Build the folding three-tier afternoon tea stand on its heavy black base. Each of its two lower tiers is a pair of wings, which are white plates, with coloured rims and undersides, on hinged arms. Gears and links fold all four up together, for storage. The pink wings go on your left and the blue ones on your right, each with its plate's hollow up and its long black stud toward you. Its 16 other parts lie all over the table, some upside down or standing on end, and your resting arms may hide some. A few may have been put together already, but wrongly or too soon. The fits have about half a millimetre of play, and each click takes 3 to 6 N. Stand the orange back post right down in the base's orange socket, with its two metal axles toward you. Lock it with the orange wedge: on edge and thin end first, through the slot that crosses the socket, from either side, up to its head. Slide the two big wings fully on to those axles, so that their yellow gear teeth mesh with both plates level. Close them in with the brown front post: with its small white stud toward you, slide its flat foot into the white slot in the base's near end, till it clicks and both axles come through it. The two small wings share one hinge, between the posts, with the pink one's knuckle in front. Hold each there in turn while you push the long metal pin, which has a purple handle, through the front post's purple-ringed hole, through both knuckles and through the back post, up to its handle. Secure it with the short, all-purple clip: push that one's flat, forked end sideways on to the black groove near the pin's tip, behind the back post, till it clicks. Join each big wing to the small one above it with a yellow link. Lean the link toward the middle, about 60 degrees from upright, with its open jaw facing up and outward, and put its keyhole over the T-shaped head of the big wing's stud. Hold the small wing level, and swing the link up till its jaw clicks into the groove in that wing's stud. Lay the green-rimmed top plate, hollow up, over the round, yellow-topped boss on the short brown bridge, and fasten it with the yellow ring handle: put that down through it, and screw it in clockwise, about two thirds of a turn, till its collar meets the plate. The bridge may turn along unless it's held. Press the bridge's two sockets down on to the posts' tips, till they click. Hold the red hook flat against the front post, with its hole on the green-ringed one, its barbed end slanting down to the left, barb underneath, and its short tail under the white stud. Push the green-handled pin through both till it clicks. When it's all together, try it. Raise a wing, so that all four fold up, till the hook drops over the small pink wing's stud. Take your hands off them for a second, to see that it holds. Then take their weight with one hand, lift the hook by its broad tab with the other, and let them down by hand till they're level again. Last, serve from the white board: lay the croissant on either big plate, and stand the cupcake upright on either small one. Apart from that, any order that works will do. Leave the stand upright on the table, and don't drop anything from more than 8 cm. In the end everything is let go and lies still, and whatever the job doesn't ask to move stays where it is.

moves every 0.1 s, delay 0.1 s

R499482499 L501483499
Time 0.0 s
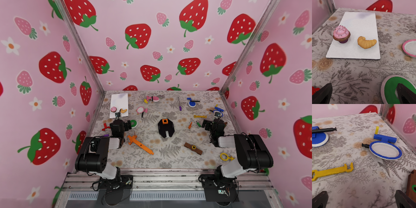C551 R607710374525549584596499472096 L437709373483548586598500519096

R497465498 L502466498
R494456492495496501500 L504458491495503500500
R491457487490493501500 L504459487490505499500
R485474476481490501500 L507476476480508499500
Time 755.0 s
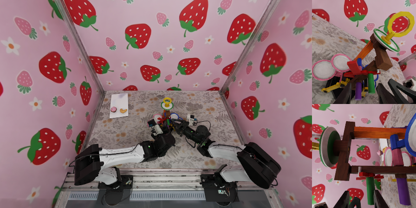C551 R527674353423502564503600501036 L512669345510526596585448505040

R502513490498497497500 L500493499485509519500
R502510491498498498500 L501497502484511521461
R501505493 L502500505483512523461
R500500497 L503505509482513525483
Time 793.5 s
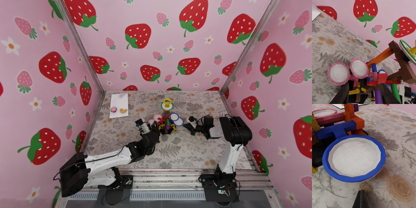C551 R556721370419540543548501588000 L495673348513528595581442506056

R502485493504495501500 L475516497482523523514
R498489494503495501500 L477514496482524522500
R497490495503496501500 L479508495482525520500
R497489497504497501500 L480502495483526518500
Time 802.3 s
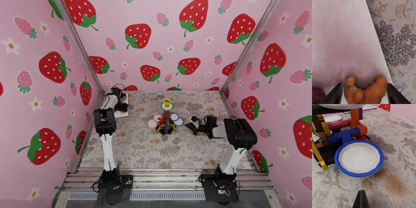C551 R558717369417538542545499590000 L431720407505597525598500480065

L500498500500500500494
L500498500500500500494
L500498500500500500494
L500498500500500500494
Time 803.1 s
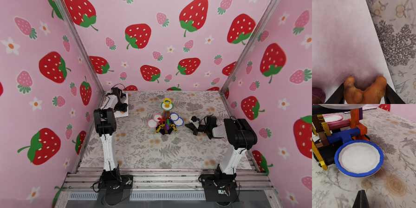C551 R558717369417538542545499590000 L431721407505597524598500480055

L500498501
L500498501
L500498502
L500499502
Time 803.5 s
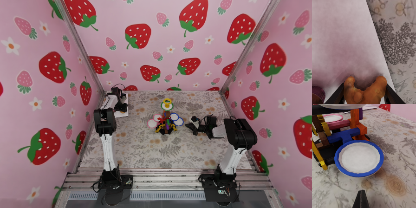C551 R558717369417538542545499590000 L431720406505597524598499480055

L500499502
L500499502
L500499502
L500499502
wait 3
L501489500
L502478499
L511474492500507500500
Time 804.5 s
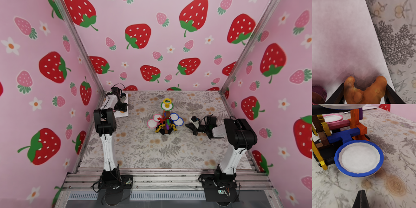C551 R558717369417538542545499590000 L431719407505597524598500480055

L520475483500514500500
L531477474499522500500
L538480469499526500500
L529488476498521500500
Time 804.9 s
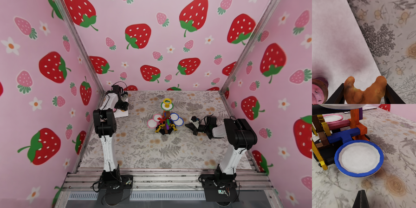C551 R558717369417538542545499590000 L436712404507597525595502469055

L530492475498522499500
L531494474498523499500
L525496475498519499500
L531492476499521498500
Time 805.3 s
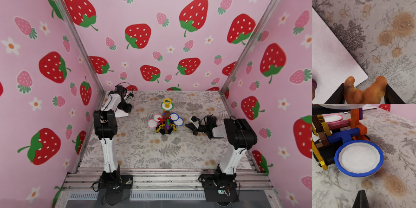C551 R558717369417538542545499590000 L445709398510597523587502450055

L534490475499523498500
L528494477499519498500
L532494474498521498500
L535495472498522498500
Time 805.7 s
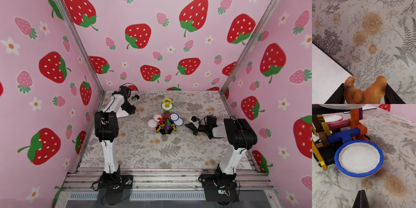C551 R558717369417538542545499589000 L454706393514597521576503435055

L529496475498519498500
L533496473498521498500
L535496472498522498500
L530498474497519498500
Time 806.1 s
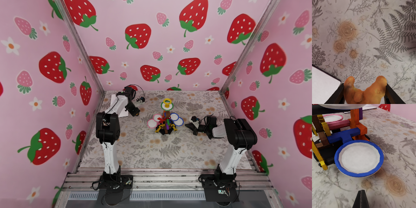C551 R558717369417538542545499589000 L463704389518597519563504422055

L534498472497520498500
L535499471497521498500
L530500472497519498500
L534499471497520498500
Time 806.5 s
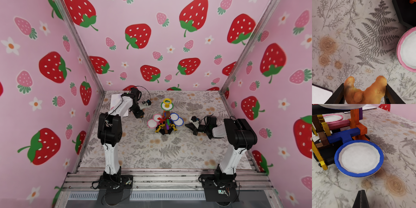C551 R558717369417538542545499589000 L473704383521597515547504412055

L535500470497521498500
L531500472497519498500
L529501473497518498500
L524500475496515498500
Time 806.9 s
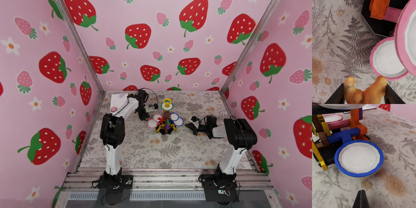C551 R558717369417538542545499589000 L484703378523597511529504404055

L520500478496513498500
L518501479496512498500
L515500481497510498500
L513500484497509498500
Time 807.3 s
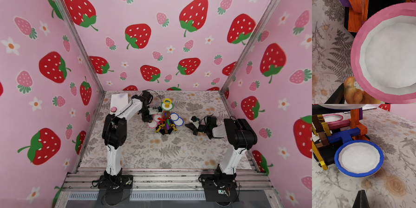C551 R558717369417538542545499589000 L490703374524597508518504402055

L511501485497508498500
L508503487497506498500
L506506488496505498500
L504509489496504498500
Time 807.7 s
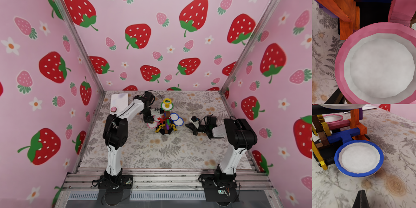C551 R558717369417538542545499589000 L493703373524597507513504401055

L504512489496504498500
L504512488496503499500
L504510489496503499500
L504508490496503498500
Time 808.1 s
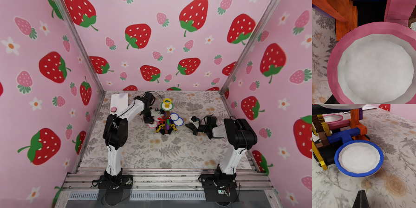C551 R558717369417538542545499589000 L494705372524597507511504401055

L502507491496502498500
L501507491496502499500
L501507491496502499500
L501507492496502499500
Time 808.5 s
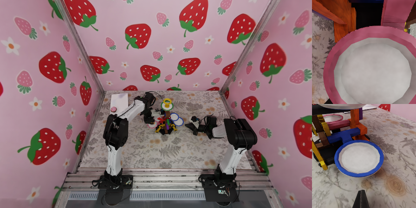C551 R558717369417538542545499589000 L494705372525597506511504401055

L501505494497502499500
L501503496
L500503498
L500502499
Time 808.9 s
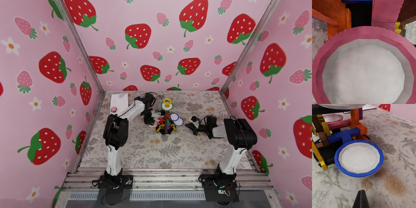C551 R558717369417538542545499589000 L495706370526596504509502400055

L499502499
L499502499
L499502499
L499502499
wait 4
L500505500
L500507500
L500507500
L501507502
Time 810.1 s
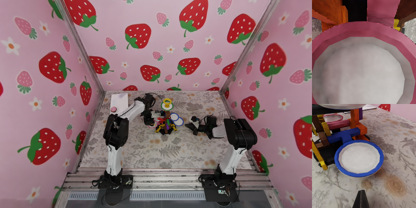C551 R558717369417538542545499589000 L494707369526597502509500400056

L502506504
L502506505
L502506505
L502503504
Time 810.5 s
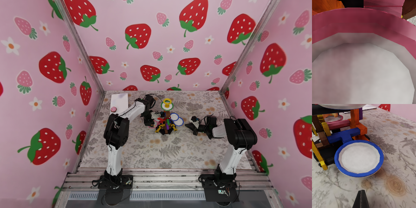C551 R558717369417538542545499589000 L494710369526597501509499400056

L502501504
L502499505
L502499504
L502499504
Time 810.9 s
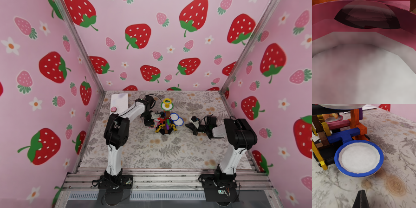C551 R558717369417538542545499589000 L494710369526597502509499400056

L502499504
L501499502
hold
hold
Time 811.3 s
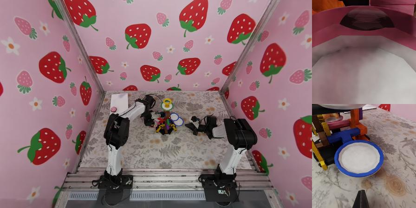C551 R558717369417538542545499589000 L494710370526597503509500400056

hold
L500500500500500500516
L499501500500500500516
L499501500500500500510
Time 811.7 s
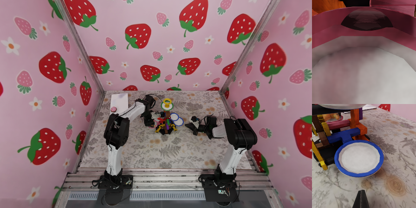C551 R558717369417538542545499589000 L494710370526596503509500400066

hold
L496491499
L492482499
L485475502501497499500
L480468504502496498500
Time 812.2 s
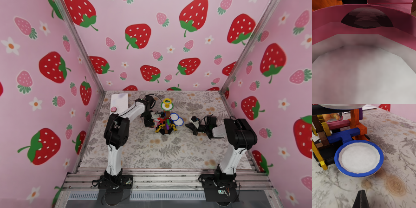C551 R558717369417538542545499589000 L494710369526597502509499400071

L468467508505491496500
L461466511508488494500
L467471509508489494500
L466478510509488493500
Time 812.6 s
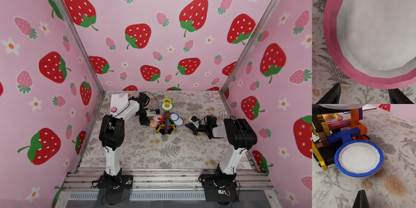C551 R558717369417538542545499589000 L484705371527596506518501402071

L466483513509486492500
L470485512509487492500
L467482517511484491500
L467482519513483490500
